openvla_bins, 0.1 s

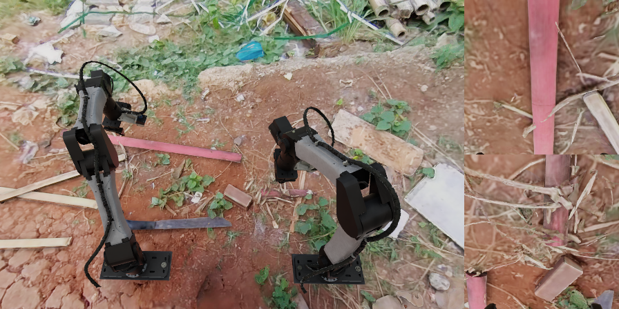R 166 63 944, -4 42 91, 2 91 -42, 59. L -413 -113 1067, 6 37 93, -19 92 -35, 72. Camera 1044, -1 -49 -87

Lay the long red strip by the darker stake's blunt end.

128 129 128 127 128 128 161 128 128 129 127 128 129 197
